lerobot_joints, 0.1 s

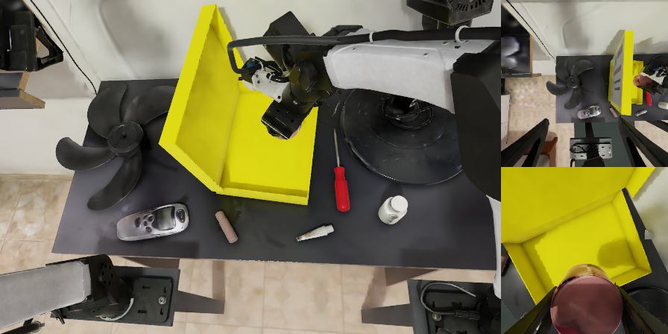R joints 41 124 90 -36 -5 -19, 361 21 128, 19 31 -93, 87 -50 2, 74. L joints 12 76 100 -84 7 11, 273 346 423, 50 -2 -86, -2 -100 1, 92. Camera -13 -2 715, 40 13 -91, 6 -99 -12
{"right_j1.pos": 40.6, "right_j2.pos": 124.4, "right_j3.pos": 90.4, "right_j4.pos": -36.0, "right_j5.pos": -5.4, "right_j6.pos": -18.8, "right_grip.pos": 80, "left_j1.pos": 12.1, "left_j2.pos": 76.0, "left_j3.pos": 99.6, "left_j4.pos": -84.5, "left_j5.pos": 7.5, "left_j6.pos": 11.3, "left_grip.pos": 100}

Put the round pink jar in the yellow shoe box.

{"right_j1.pos": 36.2, "right_j2.pos": 133.0, "right_j3.pos": 99.2, "right_j4.pos": -38.6, "right_j5.pos": -8.1, "right_j6.pos": -25.5, "right_grip.pos": 76, "left_j1.pos": 12.1, "left_j2.pos": 76.0, "left_j3.pos": 99.6, "left_j4.pos": -84.5, "left_j5.pos": 7.5, "left_j6.pos": 11.3, "left_grip.pos": 100}
